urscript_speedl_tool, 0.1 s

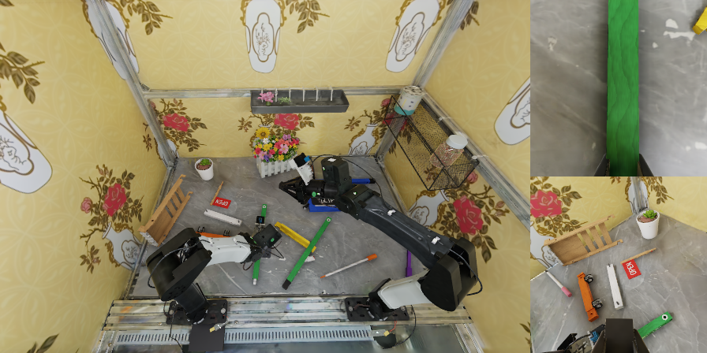R 59 588 458, -83 39 39, 51 28 81, 18. L -36 868 372, 4 87 49, 99 2 -11, 20. Camera 889, -1 76 65, 100 1 0

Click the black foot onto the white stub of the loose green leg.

speedl(in_tool([0.000, 0.000, 0.000, 0.00, 0.00, 0.00]), a=5) # right
rq_move(254) # right
speedl(in_tool([0.040, 0.001, -0.068, 0.00, 0.00, 0.00]), a=5) # left
rq_move(254) # left
